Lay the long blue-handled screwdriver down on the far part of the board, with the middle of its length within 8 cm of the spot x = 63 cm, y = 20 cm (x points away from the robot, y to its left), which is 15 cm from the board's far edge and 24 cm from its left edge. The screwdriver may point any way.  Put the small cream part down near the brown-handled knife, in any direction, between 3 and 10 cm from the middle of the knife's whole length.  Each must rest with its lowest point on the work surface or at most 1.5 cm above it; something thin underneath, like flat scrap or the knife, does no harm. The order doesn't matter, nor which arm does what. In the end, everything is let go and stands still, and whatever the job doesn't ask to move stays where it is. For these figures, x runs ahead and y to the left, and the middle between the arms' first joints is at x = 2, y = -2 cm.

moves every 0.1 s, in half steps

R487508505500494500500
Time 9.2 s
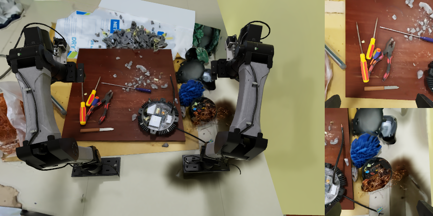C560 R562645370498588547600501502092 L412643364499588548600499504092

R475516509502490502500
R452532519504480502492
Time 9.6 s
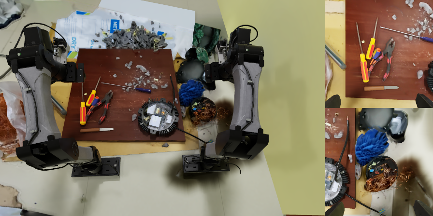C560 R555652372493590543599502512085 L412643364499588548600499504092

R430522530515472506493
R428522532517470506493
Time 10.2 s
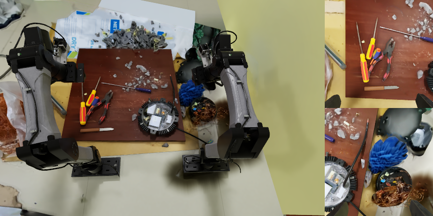C560 R542661378483588545595503530074 L412643364499588548600499504092

R416532530513464508500
R411534534513462510492
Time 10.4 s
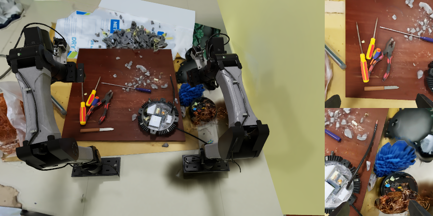C560 R536664379478587545593504538070 L412643364499588548600499504092

R411538540513462510493
R413542540511462509500
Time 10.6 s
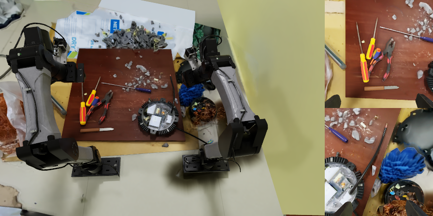C560 R530668381474586544589504545065 L412643364499588548600499504092

R411542540511460509493
R411540538513460510493
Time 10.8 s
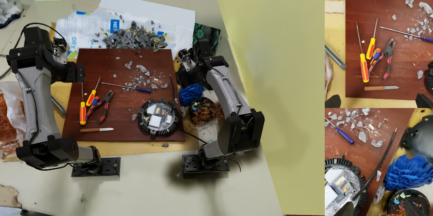C560 R524672384469585542585505553061 L412643364499588548600499504092

R409540538513460510500
R409540536513460510493
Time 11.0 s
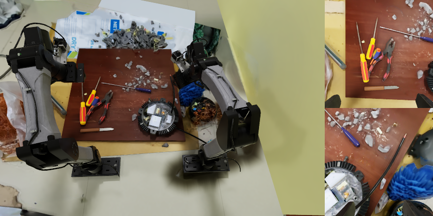C560 R519676386465584540580505560057 L412643364499588548600499504092

R407540536513460512493
R408542534511460511500
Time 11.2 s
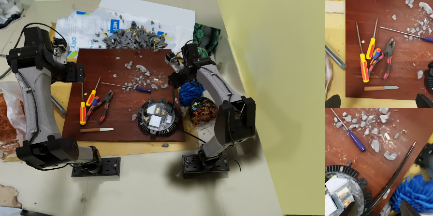C560 R513680389460583538574505567053 L412643364499588548600499504092

R408542534511460511493
R408542532511458511493
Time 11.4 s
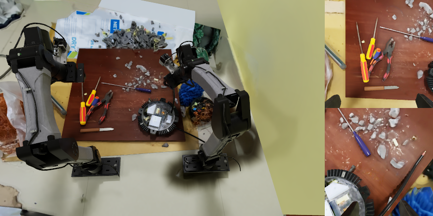C560 R507685391457583535568505573048 L412643364499588548600499504092

R406538531511458511500
R406534531513458512492
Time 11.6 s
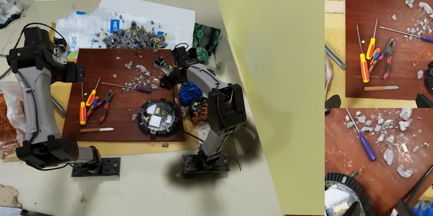C560 R501691392453583531562506578045 L412643364499588548600499504092

R403526535515458514492
R405518537516458516500
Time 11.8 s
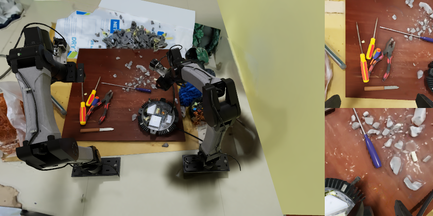C560 R496695394450582527555506584039 L412643364499588548600499504092

R405516539516456516494
R405520535514454516494
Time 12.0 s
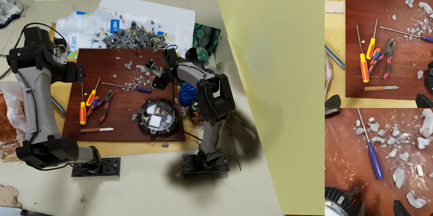C560 R490698397446581524547505588035 L412643364499588548600499504092

R414518528513458514500
R425518519511464513500
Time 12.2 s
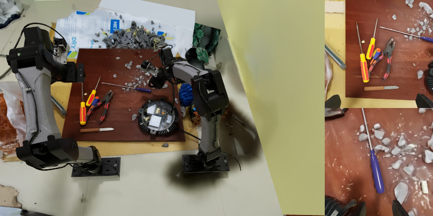C560 R485701400443580521539504592034 L412643364499588548600499504092

R434514514509470513500
R440512513509474513500
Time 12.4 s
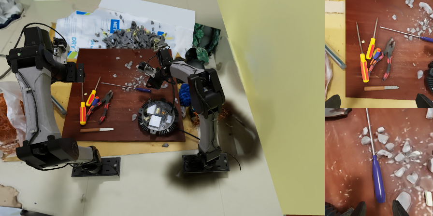C560 R482704401441579519534503594034 L412643364499588548600499504092

R446508512507478511500
R451506508507480511500
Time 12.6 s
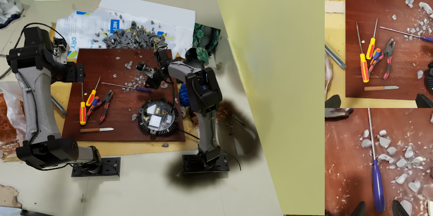C560 R479706402440578517531503595034 L412643364499588548600499504092

R455502507505482511500
R463498506505486511500
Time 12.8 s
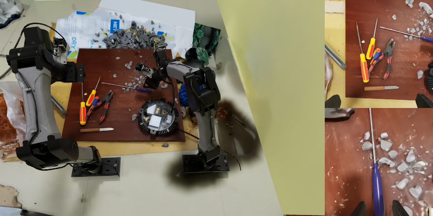C560 R477706402440578517529502596034 L412643364499588548600499504092

R465498504503486508500
R467500504503486508500
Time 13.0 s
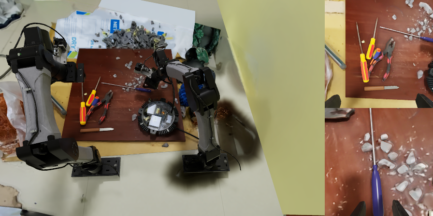C560 R477707403439578516528501596034 L412643364499588548600499504092

R463504504503484508500
R464508500501484508500
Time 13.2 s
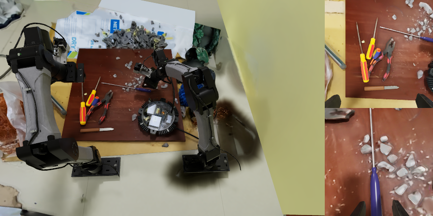C560 R476708404439577516526501597034 L412643364499588548600499504092

R468504498501486508500
R472498499501488508500
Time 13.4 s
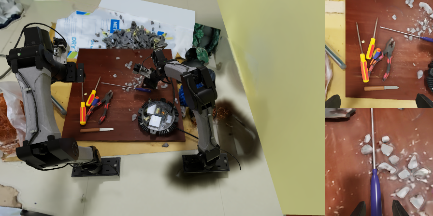C560 R475709404439578515525501597034 L412643364499588548600499504092

R474494497501490508500
R476492499501490508500
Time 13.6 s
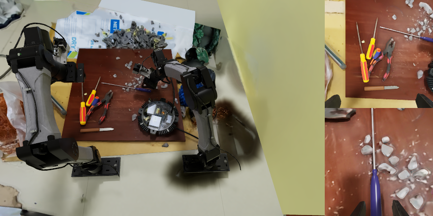C560 R475708404439577515524501597034 L412643364499588548600499504092

R476494497501492508500
R476494497501492508500
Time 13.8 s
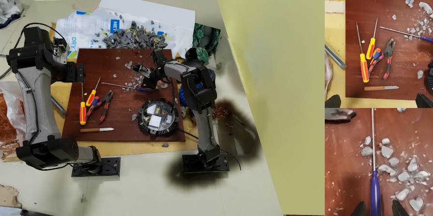C560 R474708404438577514523501597034 L412643364499588548600499504092

R480496496499492506500
R486498498499494506500
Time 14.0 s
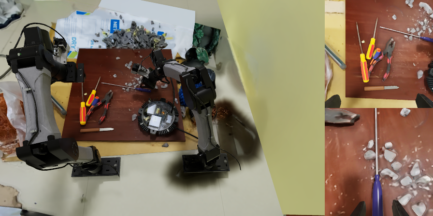C560 R472708403436576513521501598034 L412643364499588548600499504092

R494498499
hold
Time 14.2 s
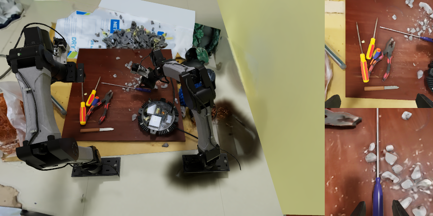C560 R471708403435575512520502598034 L412643364499588548600499504092

hold
R504502500
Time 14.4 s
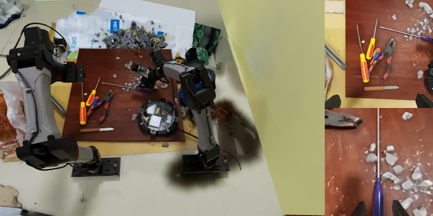C560 R471708403435575512520502598034 L412643364499588548600499504092

R504502500
R504502500
R504502500
R504502500
R504502500
R504502500
hold
R500520498
R498536498
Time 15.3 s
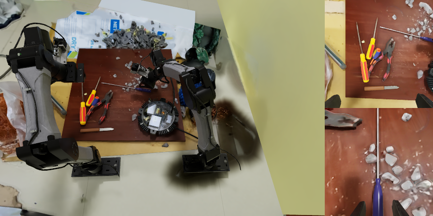C560 R471708404434574513520501598034 L412644364499588548600499504092

R498558496
R501578494
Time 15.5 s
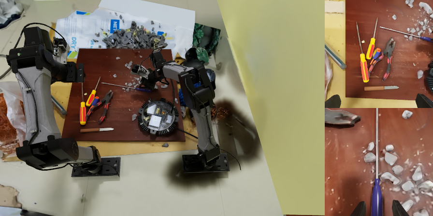C560 R471712404434574513520501598034 L412644364499588548600499504092

R501568494
R500548496
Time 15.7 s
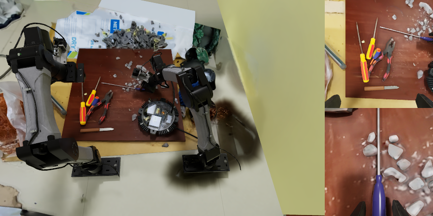C560 R471717403435575511520502598034 L412644364499588548600499504092

R498524500
R498514502
